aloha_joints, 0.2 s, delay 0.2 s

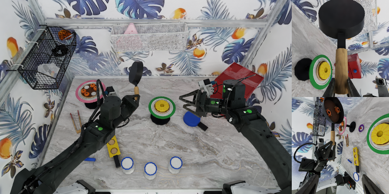R joints 13 71 66 -24 -51 51, 306 -106 309, 37 87 -31, 12 -38 -92, 73. L joints -30 70 50 7 1 -68, 357 91 275, 83 -51 -24, -1 -44 90, 20. Camera -116 58 874, 62 -1 -78, -1 -100 1
[-0.524, 1.219, 0.864, 0.119, 0.017, -1.179, 0.21, 0.219, 1.243, 1.147, -0.417, -0.891, 0.898, 0.79]

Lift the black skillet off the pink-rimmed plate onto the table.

[-0.734, 1.282, 0.797, 0.488, -0.274, -1.406, 0.00, 0.225, 1.221, 1.153, -0.363, -0.854, 0.939, 0.79]
